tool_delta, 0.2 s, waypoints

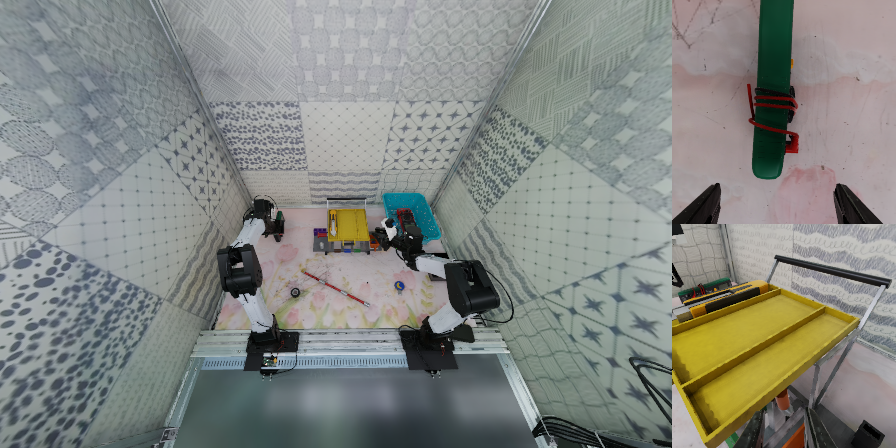R 190 719 535, -71 23 67, 68 0 73, 25. L -315 764 587, -4 87 49, 100 1 7, 74. Camera 887, 0 77 63, 100 0 0

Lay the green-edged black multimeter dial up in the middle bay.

R500500500500500500501 L501497524499501502501
